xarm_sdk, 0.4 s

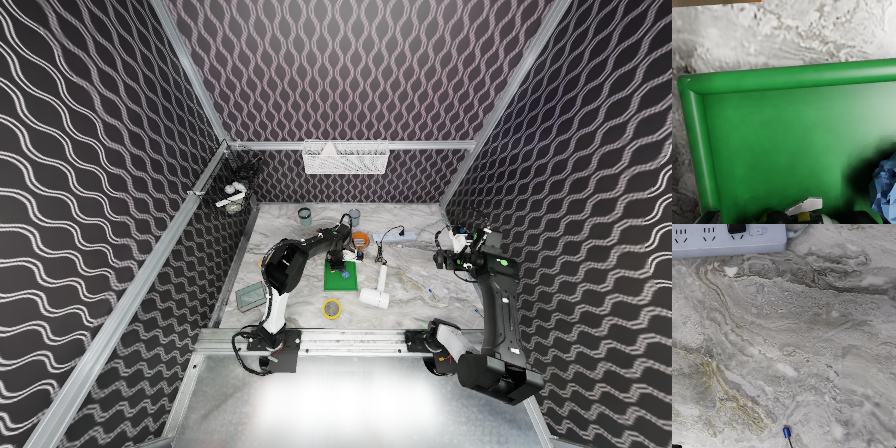R 241 -351 228, 57 0 -82, 0 -100 0, 93. L 317 41 23, 1 -23 -97, -100 6 -3, 60. Camera -126 58 887, 63 1 -78, 1 -100 -1
right.set_servo_cartesian([240.7, -351.2, 228.3, -179.9, -34.9, -0.2])
right.set_gripper_position(846)
left.set_servo_cartesian([317.2, 40.6, 23.1, -178.3, -13.0, -94.0])
left.set_gripper_position(548)

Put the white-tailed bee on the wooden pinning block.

right.set_servo_cartesian([240.7, -351.3, 228.0, -180.0, -34.8, -0.2])
right.set_gripper_position(850)
left.set_servo_cartesian([312.0, 47.5, 14.3, -180.0, -12.0, -93.7])
left.set_gripper_position(405)
